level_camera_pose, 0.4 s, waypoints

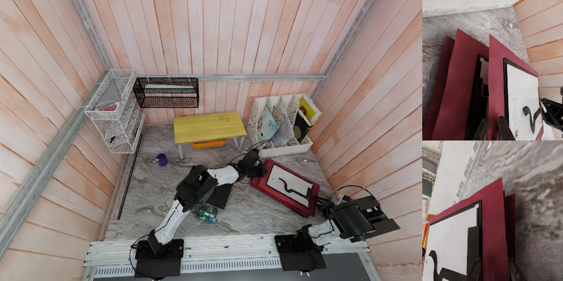R 538 844 306, -17 46 87, 52 79 -32, 27. L 300 809 440, 81 53 23, 58 -74 -33, 12. Camera 896, 1 78 63, 100 -2 0
R635711326483546587552579468027 L575702360581553523558426467012

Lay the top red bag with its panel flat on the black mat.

R635711326483546587552579468022 L576705360581554524559426467010
